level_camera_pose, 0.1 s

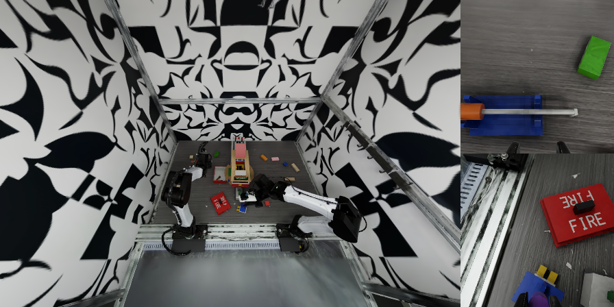R 90 771 241, -69 71 -18, -26 -1 97, 14. L -184 828 574, -7 67 74, 100 -1 10, 26. Camera 904, 1 78 62, 100 -1 0
R523693310431571482474499597014 L454707393493567574600499510026

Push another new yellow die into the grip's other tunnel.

R522693311431570483474498597000
